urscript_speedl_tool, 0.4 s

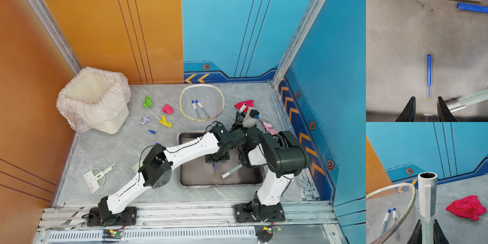R 253 772 545, -6 4 100, 96 26 5, 14. L 122 847 343, -1 100 10, 99 0 12, 28. Camera 912, -2 84 55, 100 2 0

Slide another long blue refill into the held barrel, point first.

speedl(in_tool([-0.011, 0.022, -0.009, -0.09, -0.03, 0.05]), a=5) # right
rq_move(255) # right
speedl(in_tool([-0.002, 0.002, 0.010, 0.00, 0.01, 0.00]), a=5) # left
rq_move(178) # left
